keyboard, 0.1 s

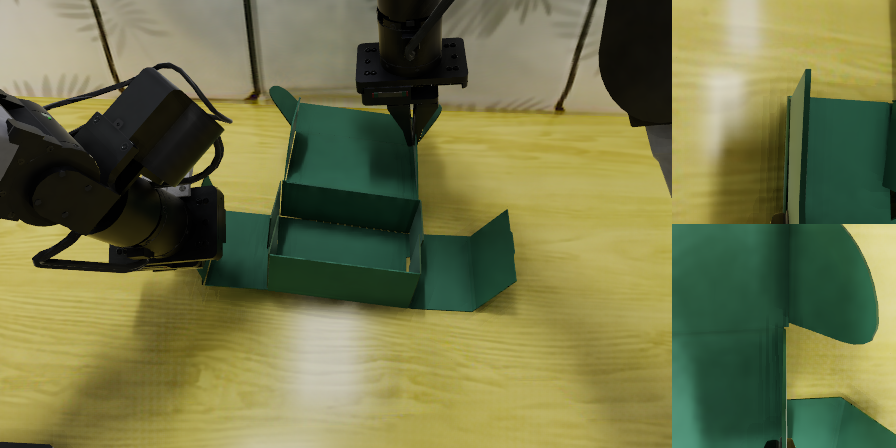R 81 411 497, 11 99 0, 99 -11 -6, 2. L -132 476 396, 21 85 47, 98 -21 -6, 2. Camera 514, 0 75 67, 100 0 0

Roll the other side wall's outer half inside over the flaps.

R> x2 L> x2
